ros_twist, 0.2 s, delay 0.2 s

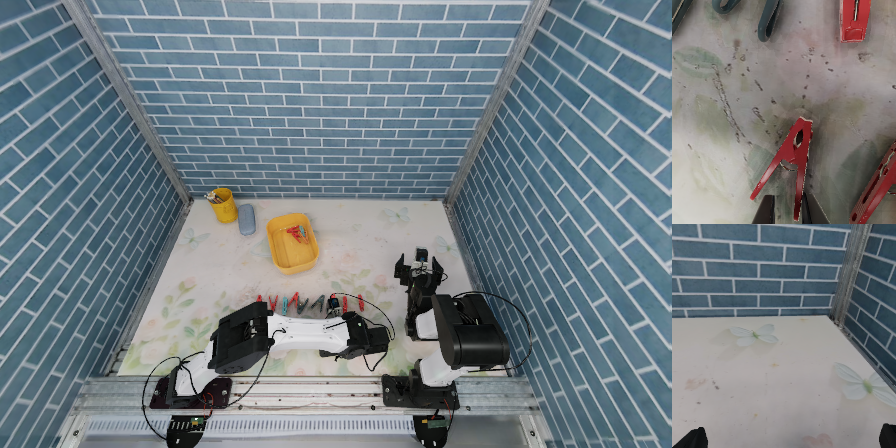R 359 -341 128, 97 -22 -13, -20 -97 11, 92. L 140 -62 23, 37 23 -90, 18 -97 -17, 16. Camera -127 -67 879, 64 -1 -77, 0 -100 1

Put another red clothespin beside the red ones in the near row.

right_twist: {linear: {x: 0.000, y: 0.000, z: 0.000}, angular: {x: 0.00, y: 0.00, z: 0.00}}
right_gripper: {position: 0.092}
left_twist: {linear: {x: 0.043, y: 0.013, z: 0.110}, angular: {x: 0.00, y: 0.00, z: 0.00}}
left_gripper: {position: 0.017}
